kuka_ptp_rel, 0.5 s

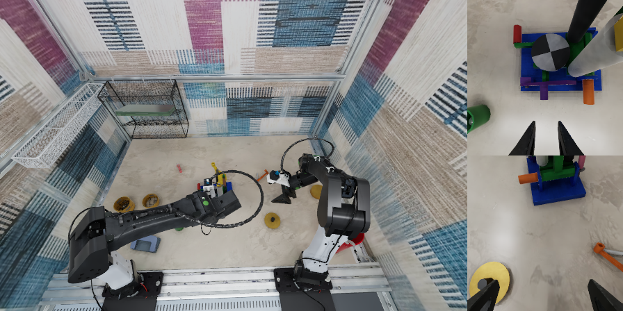R joints -10 107 71 -65 -47 -101, 311 -234 88, -1 74 -67, 100 -5 -7, 90. L joints -63 100 75 -55 -31 -67, 237 29 111, 50 10 -86, 12 -99 -4, 23. Camera -45 -60 794, 62 -1 -78, -3 -100 -1

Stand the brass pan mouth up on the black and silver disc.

R: PTP_REL {A1 -3.18, A2 0.41, A3 7.46, A4 -2.65, A5 17.64, A6 3.15}
R: GRIP(91.2)
L: PTP_REL {A1 -0.19, A2 0.05, A3 0.14, A4 -0.17, A5 -0.03, A6 -0.21}
L: GRIP(23.6)
